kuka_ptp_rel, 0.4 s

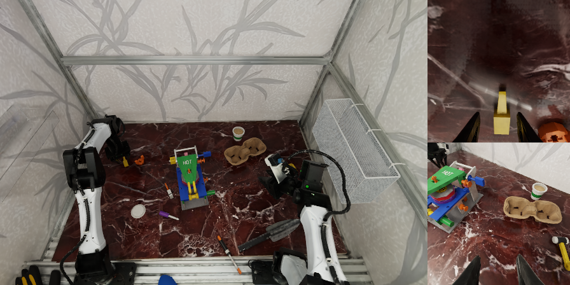R joints -15 55 40 -30 -45 -36, 283 -261 201, 67 54 -51, 63 -77 1, 43. L joints 8 145 127 -73 0 -19, 480 366 21, -2 1 -100, 46 -89 -1, 42. Camera -121 -72 892, 63 0 -78, -1 -100 0

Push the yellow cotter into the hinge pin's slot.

R: GRIP(42.6)
L: PTP_REL {A1 -0.03, A2 0.07, A3 -0.57, A4 0.65, A5 0.00, A6 -0.04}
L: GRIP(41.6)
